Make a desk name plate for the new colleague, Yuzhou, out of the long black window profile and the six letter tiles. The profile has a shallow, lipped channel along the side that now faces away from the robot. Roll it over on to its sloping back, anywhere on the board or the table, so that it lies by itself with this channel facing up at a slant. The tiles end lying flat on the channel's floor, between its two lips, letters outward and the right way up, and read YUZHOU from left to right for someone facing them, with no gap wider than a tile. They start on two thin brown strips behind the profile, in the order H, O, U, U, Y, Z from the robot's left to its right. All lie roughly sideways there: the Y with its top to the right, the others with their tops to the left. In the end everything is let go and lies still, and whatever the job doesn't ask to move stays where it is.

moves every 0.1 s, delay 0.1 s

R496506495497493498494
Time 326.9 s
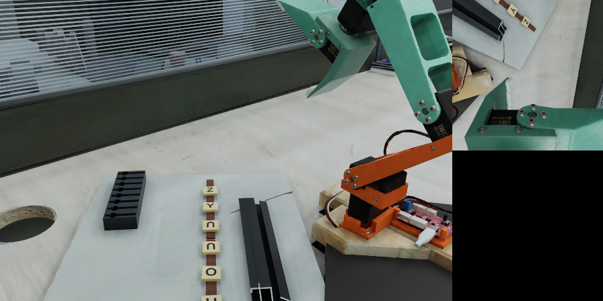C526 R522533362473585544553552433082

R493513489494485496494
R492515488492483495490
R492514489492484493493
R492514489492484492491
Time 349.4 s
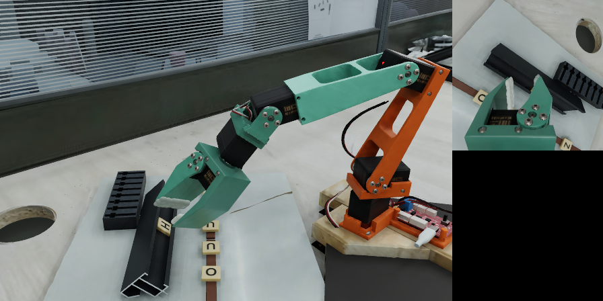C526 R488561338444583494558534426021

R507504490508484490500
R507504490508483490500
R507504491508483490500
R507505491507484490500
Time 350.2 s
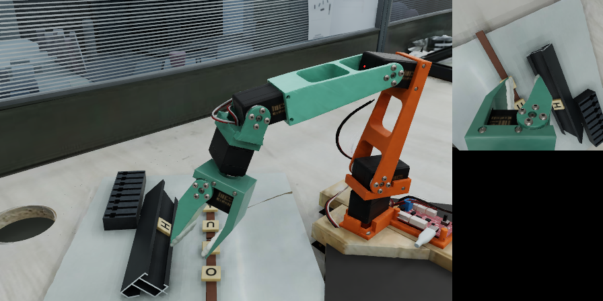C526 R493564330472596494593525472021

R507505491506484491500
R506506493505486492500
R505505495504489494500
R505504495504490494500
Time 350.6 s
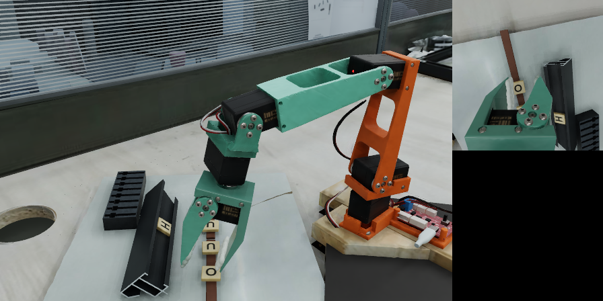C526 R495566328481598495598519489021

R506504494504489494500
R506505494504489494500
R504504496503492495500
R502502498501496498500
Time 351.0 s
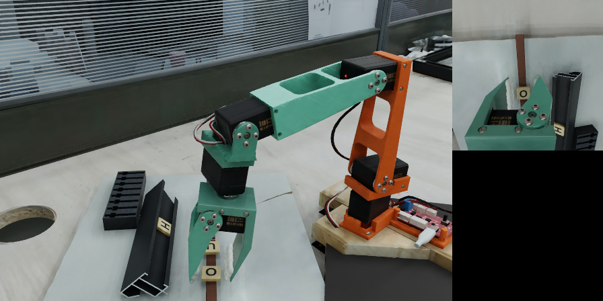C526 R496567326488599497599512503021

hold
hold
hold
hold
hold
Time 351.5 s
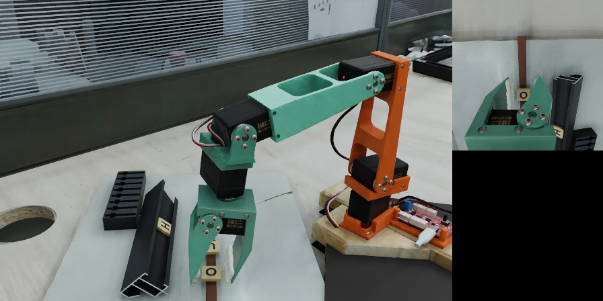C526 R496567326488599497599512504021

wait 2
R500504500501500498500
R499508500501501497500
R499509499501501497500
R498507499
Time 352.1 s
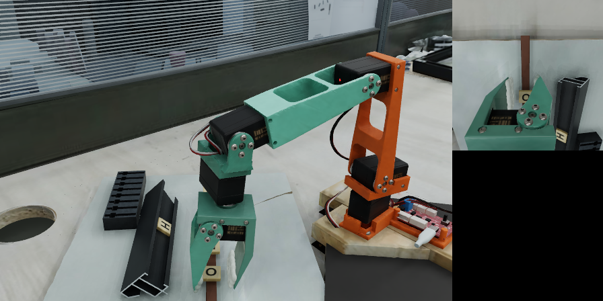C526 R497570326493600500600507504021

R498504499
R499505500500501499500
R499507500501502498500
R499507500
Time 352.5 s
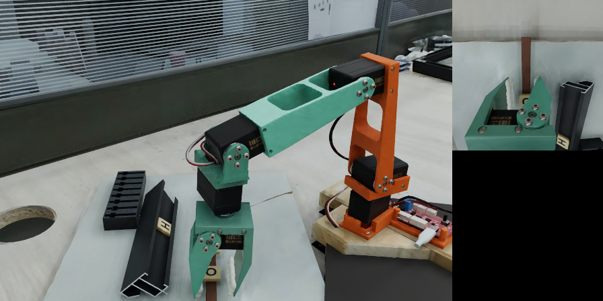C526 R497572326495600501600505505021

R498504499500501500488
R499502500500501499488
R500502500500501499493
R501502500500501499494
